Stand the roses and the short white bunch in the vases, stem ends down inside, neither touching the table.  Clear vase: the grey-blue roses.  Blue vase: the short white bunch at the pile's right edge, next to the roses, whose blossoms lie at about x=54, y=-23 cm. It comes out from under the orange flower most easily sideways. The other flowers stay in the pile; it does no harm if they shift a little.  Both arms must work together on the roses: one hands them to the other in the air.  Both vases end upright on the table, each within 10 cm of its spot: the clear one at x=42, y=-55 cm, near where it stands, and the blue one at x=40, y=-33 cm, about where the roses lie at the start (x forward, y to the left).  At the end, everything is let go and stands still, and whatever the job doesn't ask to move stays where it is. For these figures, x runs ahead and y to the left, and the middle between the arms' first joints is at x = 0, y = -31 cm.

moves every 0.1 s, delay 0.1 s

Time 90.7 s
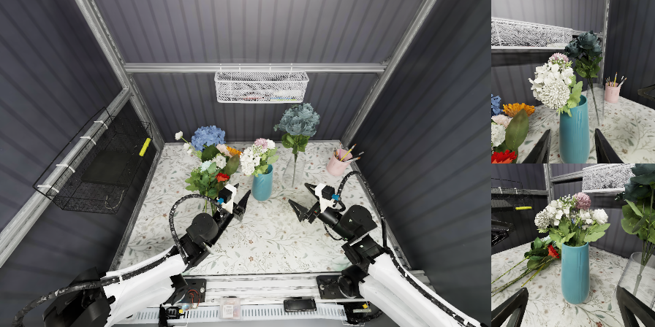C551 R544639328431501573573501568094 L498634331556489582583501444044

hold
hold
hold
hold
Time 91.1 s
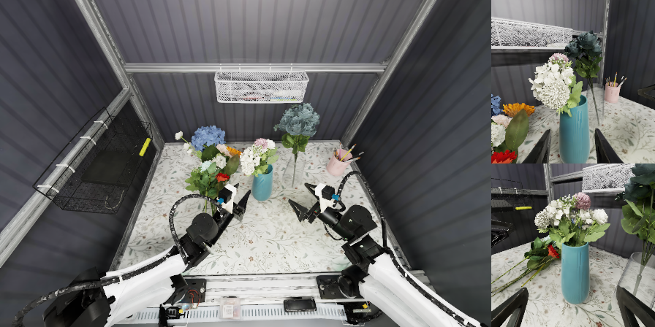C551 R544639328431501573573501568094 L498634331556489582583501444044

hold
hold
hold
hold
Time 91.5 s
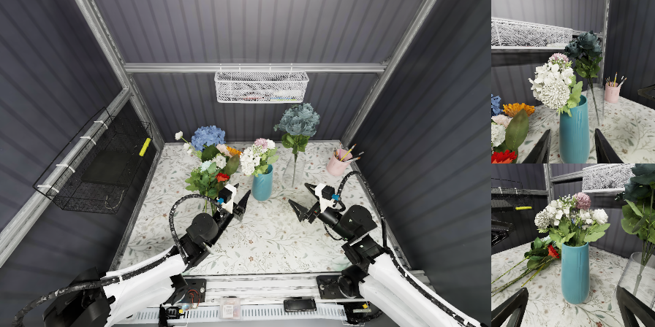C551 R544639328431501573573501568094 L498633331556489582583501444044

done
